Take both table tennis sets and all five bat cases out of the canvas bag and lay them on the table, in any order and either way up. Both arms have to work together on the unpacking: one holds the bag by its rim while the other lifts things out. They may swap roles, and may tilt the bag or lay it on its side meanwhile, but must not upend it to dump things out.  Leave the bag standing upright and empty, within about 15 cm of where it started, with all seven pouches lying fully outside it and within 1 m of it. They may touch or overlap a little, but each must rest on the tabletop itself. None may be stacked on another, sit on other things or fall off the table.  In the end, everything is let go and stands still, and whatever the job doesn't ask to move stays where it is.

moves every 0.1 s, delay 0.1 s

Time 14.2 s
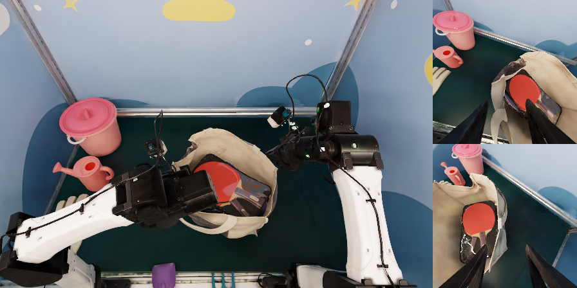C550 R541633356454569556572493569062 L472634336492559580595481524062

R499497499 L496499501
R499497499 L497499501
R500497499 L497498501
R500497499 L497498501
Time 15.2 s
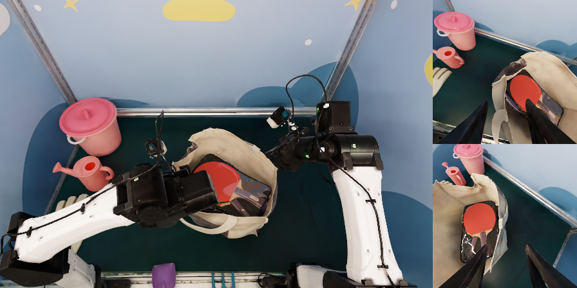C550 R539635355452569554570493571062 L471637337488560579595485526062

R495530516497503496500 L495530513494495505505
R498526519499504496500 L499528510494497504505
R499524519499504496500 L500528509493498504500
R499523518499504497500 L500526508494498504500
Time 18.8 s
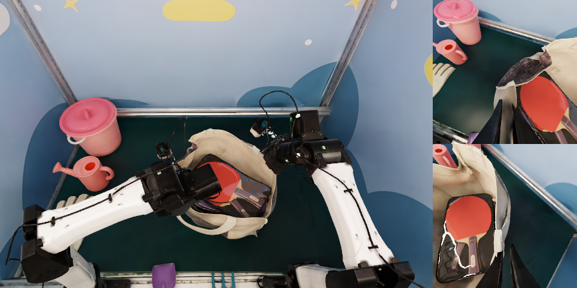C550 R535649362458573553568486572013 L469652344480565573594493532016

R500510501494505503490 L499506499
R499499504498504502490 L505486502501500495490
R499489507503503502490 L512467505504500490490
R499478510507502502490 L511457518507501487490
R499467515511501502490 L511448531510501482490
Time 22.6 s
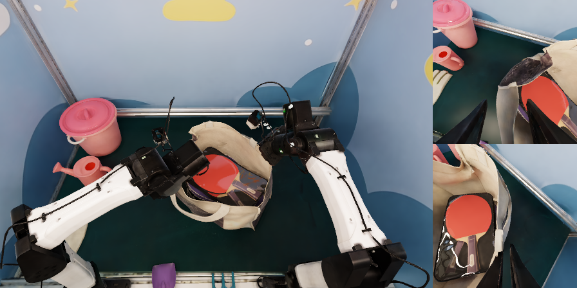C550 R534647369462575554569484571012 L467645353486568572596490527065

R492511510498504505500 L503473486498499498500
R491513509497506505500 L505478488495498496500
R491514509496507506500 L515480491493498488507
R490515510495507506500 L520486491491498483507
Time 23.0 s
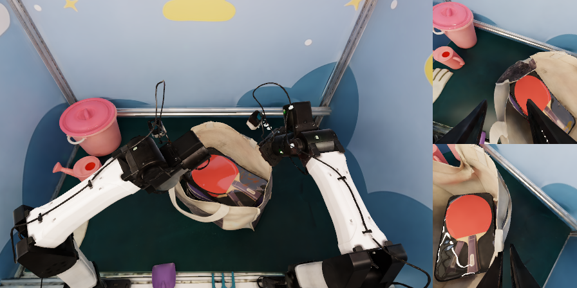C550 R534648368462575554570485570012 L470636351490570571594484529068

R490514511495506506500 L521493492489497480507
R491514512496506505500 L524495494488497478500
R491514513496505505500 L526495496488497477506
R491514513497505505500 L526494497488497476500
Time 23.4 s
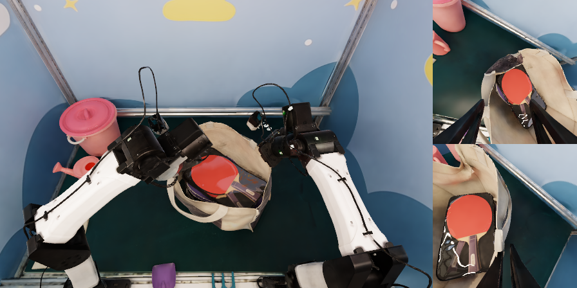C550 R534648367462575554571487569012 L476634349505577563589468533076

R491513513497505505500 L527492497488497475506
R491513513497505505500 L528492497488497475500
R491513514497505504500 L529491497488497474506
R491513514497505504500 L530491498488497474505
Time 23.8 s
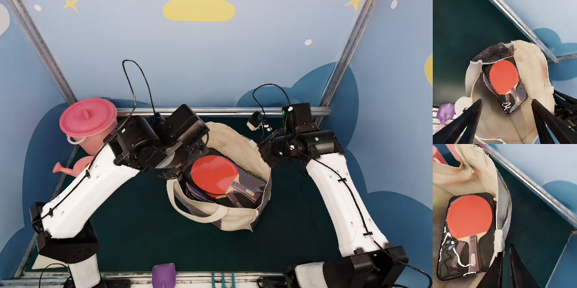C550 R534648367462575554571487569012 L483632349521581554578453541083

R491513514497505504500 L532489499488497473506
R491513514497504504500 L535487501489497472500
R492513514497504504500 L536485501490497471506
R492513514497504504500 L537484502490497471505
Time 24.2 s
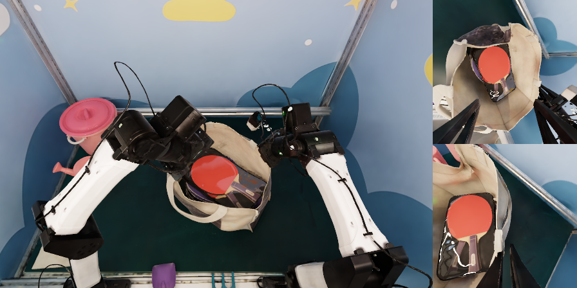C550 R534648367462575554572487569012 L490631348537581545564442550090

R492513514497504504500 L536487501490496470506
R491513514497504504500 L535485501491496469500
R492513514497504504500 L533496499492496479500
R492513514497504504500 L532499499494496487500
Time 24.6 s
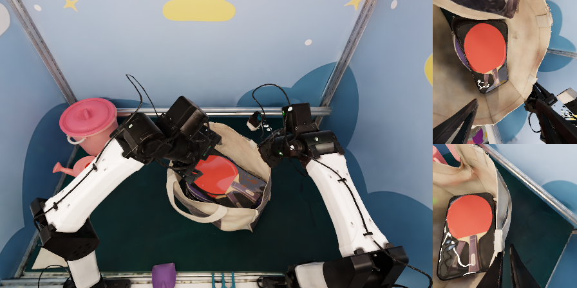C550 R534648367462575554572487569012 L498636348550579536550440562095

R491513514497504504500 L525496500498497491500
R491513514497504504500 L524512501497497498500
R492513514497504504500 L524524499496498503500
R492513515497504504500 L524533498495498506500
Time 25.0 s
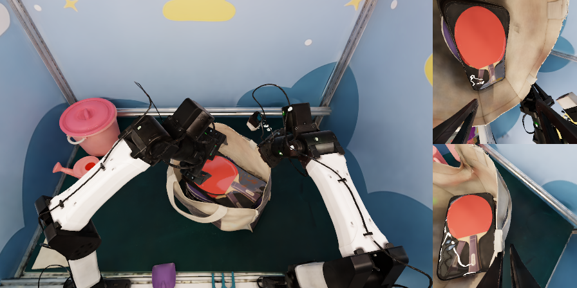C550 R534648367462575554572487569012 L502639349551579534546442567095

R491513514497504504500 L519528499496498506500
R492513514497504504500 L514522500497498505500
R492513514497504504500 L510516499498498505500
R492513514497504504500 L510513499499498504500
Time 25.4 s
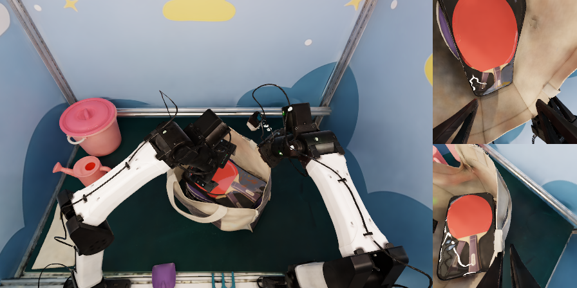C550 R534648367462575554572487569012 L507650349544585529550450571095

R492513515497504504500 L510512498500498504500
R492513515497504504500 L509510498500498503500
R491513514497504504500 L508507499500499503500
R492513515497504504500 L507506499
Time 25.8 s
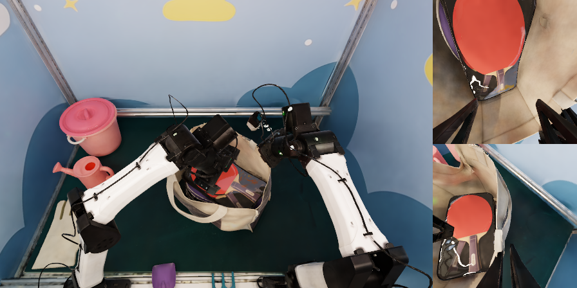C550 R534648367462575554572487569012 L508654348540588527551454573095

R492513514497504504500 L507506499500499502500
R491513514497504504500 L507506498500499502500
R491513515497504504500 L508508498500499503500
R492513515497504504500 L507506498
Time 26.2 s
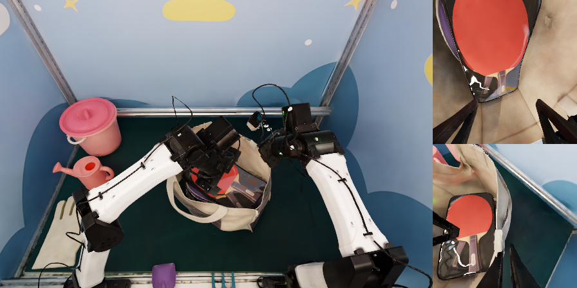C550 R534648367462575554572487569012 L509657348537589526551457574095

R492513515497504504500 L506501498
R492513515497504504500 L505497498
R492513515497504504500 L504496499
R491513514497504504500 L505496499
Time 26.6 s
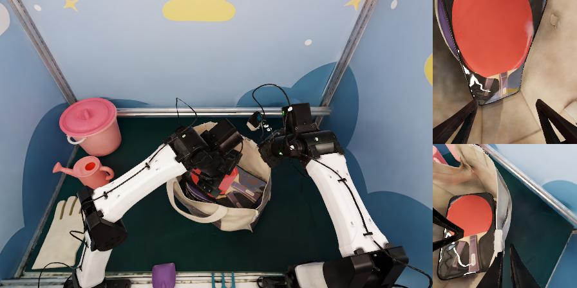C550 R534648367462575554572487569012 L509658348536590526551458575095

R491513515497504504500 L505497499
R492513515497504504500 L505497499
R492513515497504504500 L505497499
R491513515497504504500 L505497499
R491513515497504504500 L505497499
R492513515497504504500 L505497499
R491513515497504504500 L505497499
R492513515497504504500 L504498500
R492513515497504504500
